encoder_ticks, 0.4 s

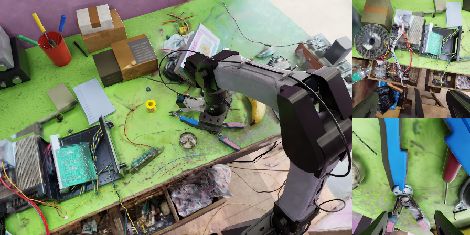R joints -2 110 76 -62 6 -36, 318 -257 32, -12 -10 -99, 57 -82 1, 65. L joints 12 76 99 -83 6 12, 277 271 315, 51 0 -86, -2 -100 -1, 92. Camera 120 22 701, 37 -25 -89, -56 -83 0
2029,3304,2911,1338,2114,1635,65,2184,2913,3179,1104,2119,2183,92

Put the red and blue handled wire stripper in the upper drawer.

2029,3318,2878,1359,2112,1635,64,2184,2913,3179,1104,2119,2183,92
